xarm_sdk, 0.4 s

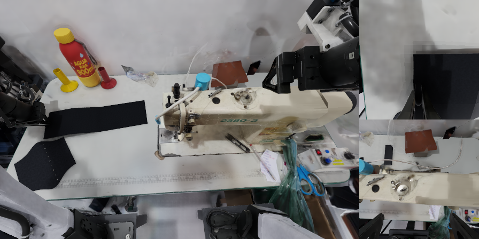R 270 -252 322, 49 1 -87, 2 -100 1, 92. L 365 455 33, 16 -2 -99, 16 -99 5, 9. Camera 62 -6 552, 49 -6 -87, -6 -100 3
right.set_servo_cartesian([270.0, -251.8, 322.3, 179.6, -29.5, 1.4])
right.set_gripper_position(850)
left.set_servo_cartesian([364.6, 454.8, 32.6, 177.4, -8.9, 9.4])
left.set_gripper_position(86)

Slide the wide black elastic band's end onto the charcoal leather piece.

right.set_servo_cartesian([270.1, -251.8, 322.4, 179.6, -29.6, 1.4])
left.set_servo_cartesian([282.2, 411.1, 65.2, 179.0, -11.3, 28.8])
left.set_gripper_position(0)
